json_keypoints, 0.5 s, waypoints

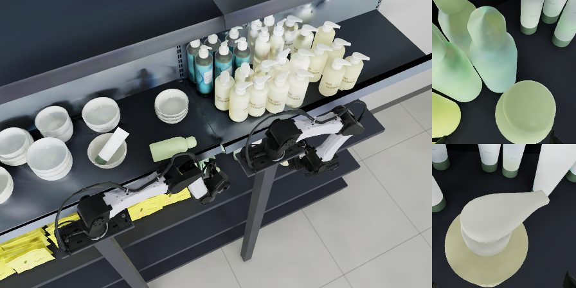R 133 -567 -374, 82 -8 -57, -5 -100 8, 91. L 184 -155 -358, 67 -36 -65, -51 -86 -5, 71. Camera -516 156 1116, 48 -23 -84, -43 -90 0
{"right": {"points": [35.0, -557.5, -306.2, 136.0, -512.4, -378.4, 130.9, -622.5, -369.8]}, "left": {"points": [104.3, -112.0, -279.8, 160.9, -194.3, -360.4, 207.6, -116.3, -355.9]}}

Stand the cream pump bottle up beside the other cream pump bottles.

{"right": {"points": [63.4, -550.7, -329.1, 166.7, -502.2, -396.0, 158.2, -613.3, -396.9]}, "left": {"points": [67.2, -112.1, -231.7, 123.0, -202.6, -306.3, 174.0, -117.0, -305.6]}}
